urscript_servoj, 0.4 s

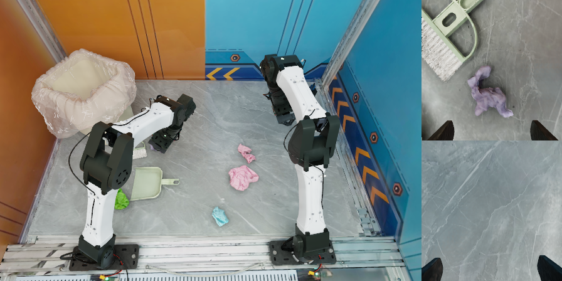R joints 9 134 133 -90 23 92, 451 -301 140, 5 -40 -92, -99 -12 -1, 91. L joints -30 123 97 -63 -23 -91, 390 154 58, 21 35 -92, 87 -50 1, 72. Camera -110 1 851, 53 -3 -85, -3 -100 2
servoj([0.1510, 2.3319, 2.3187, -1.5685, 0.4061, 1.6140]) # right
rq_move(3) # right
servoj([-0.5316, 2.1540, 1.6937, -1.1066, -0.4085, -1.5811]) # left
rq_move(56) # left

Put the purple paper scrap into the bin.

rq_move(2) # right
servoj([-0.5156, 2.1476, 1.6693, -1.0810, -0.4116, -1.5639]) # left
rq_move(59) # left
